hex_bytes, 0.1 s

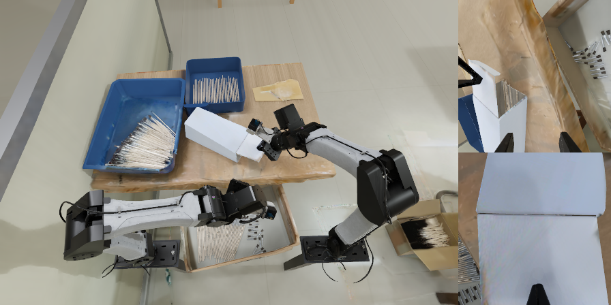R 97 763 442, -53 81 26, 47 3 88, 0. L 32 725 267, 29 75 59, -32 66 -68, 39. Camera 861, -2 87 49, 100 2 0

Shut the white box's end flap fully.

7C97FA8617F68567F9FFF80080080080080080093B
